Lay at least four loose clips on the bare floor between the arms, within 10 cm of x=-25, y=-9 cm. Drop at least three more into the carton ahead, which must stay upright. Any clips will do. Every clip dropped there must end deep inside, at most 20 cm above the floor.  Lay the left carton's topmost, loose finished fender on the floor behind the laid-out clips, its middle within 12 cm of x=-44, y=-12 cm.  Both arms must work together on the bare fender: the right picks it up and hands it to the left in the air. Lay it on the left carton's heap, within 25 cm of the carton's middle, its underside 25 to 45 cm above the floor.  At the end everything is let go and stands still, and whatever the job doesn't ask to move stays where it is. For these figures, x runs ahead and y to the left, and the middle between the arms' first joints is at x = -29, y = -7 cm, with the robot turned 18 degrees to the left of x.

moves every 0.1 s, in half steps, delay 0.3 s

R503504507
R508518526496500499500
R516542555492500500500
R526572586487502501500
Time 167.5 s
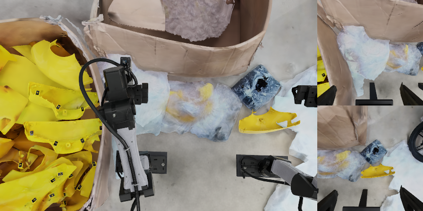C580 R625722304500588548600500500092 L472722305503588547600498497092

R533602602482502500500
R535630610477502501500
R538658613476502499500
R537688609473502500500
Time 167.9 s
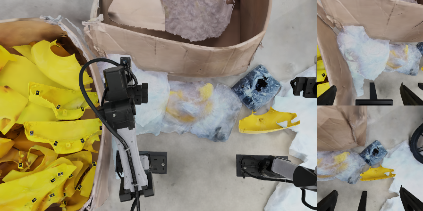C580 R628732316499590544600501499092 L472722305503588547600498497092

R534714594471502500500
R529734572469502499500
R524746548467502499500
R517750524468502497500
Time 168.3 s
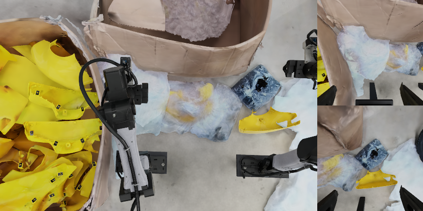C580 R634757334499594533600502498092 L472722305503588547600498497092

R508746500470500497500
R501734476472500498500
R495712460474500498500
R492684451476498497500
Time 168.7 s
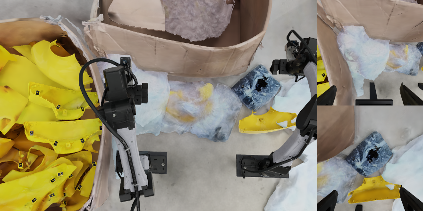C580 R638805344499599516600502496092 L472722305503588547600498497092

R491654451480498498500
R491616457484498497500
R494574470490498498500
R497536485
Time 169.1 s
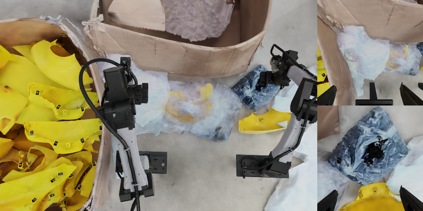C580 R638835338498600504600502496092 L472722305503588547600498497092

R499516496
R498510500
R498510498
R498510498
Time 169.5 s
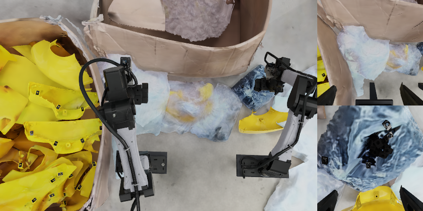C580 R637846333498600499600502496092 L472722305503588547600498497092

R498510498
R497510495
R498508498
R498504498
hold
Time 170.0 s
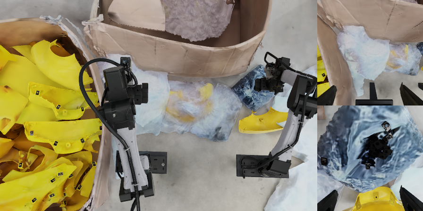C580 R637846333499600499600501497092 L472722305503588547600498497092

hold
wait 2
R500514502500500500460
R499526504500500500460
R499534506500500500460
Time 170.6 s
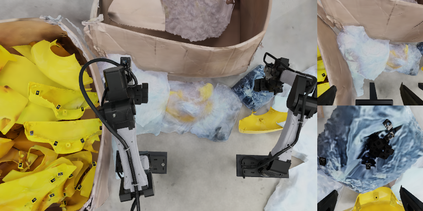C580 R637847333499600498600501497092 L472722305503588547600498497092

R499528512502500500473
R503516523504500499485
R506508530506500499500
R506508530507500497500
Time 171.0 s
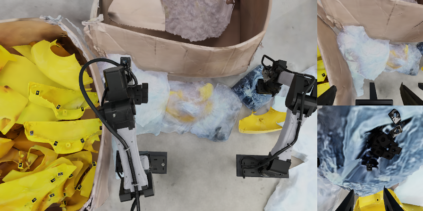C580 R636853330499600495600501497029 L472722305503588547600498497092

R505508526506500499500
R505508524
R505506524
R505500524506500499500
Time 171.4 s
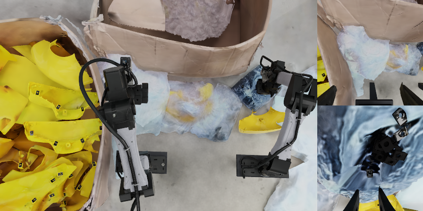C580 R636856331499600496600501497026 L472722305503588547600498497092

R505496524506502499500
R505494524506502499500
R505494524506500499500
R505494524506500499500
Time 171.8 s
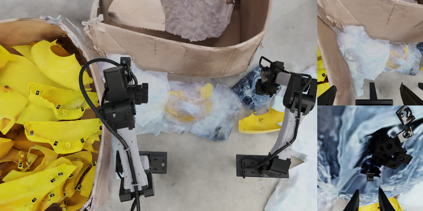C580 R636857331499600496600501497026 L472722305503588547600498497092

R505494522
R504494517
R502496511
R501498506
hold
